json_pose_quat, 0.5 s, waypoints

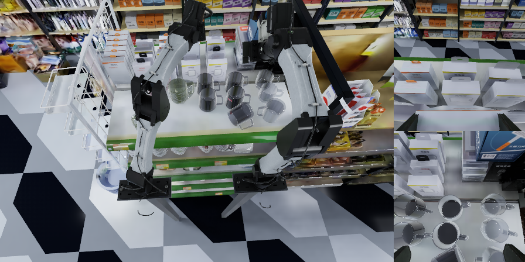R 392 -223 300, 66 2 -75, 3 -100 0, 92. L 580 15 269, 85 2 -53, 3 -100 1, 69. Camera -188 23 827, 47 -2 -88, -6 -100 -1
{"right": {"position": [0.392, -0.223, 0.300], "rotation": [0.005, -0.936, -0.012, -0.353], "gripper": 0.092}, "left": {"position": [0.580, 0.015, 0.269], "rotation": [0.003, -0.876, -0.014, -0.483], "gripper": 0.069}}

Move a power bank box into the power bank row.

{"right": {"position": [0.508, -0.171, 0.271], "rotation": [0.002, -0.909, 0.003, -0.418]}, "left": {"position": [0.489, 0.027, 0.343], "rotation": [-0.027, -0.870, 0.054, -0.489], "gripper": 0.062}}
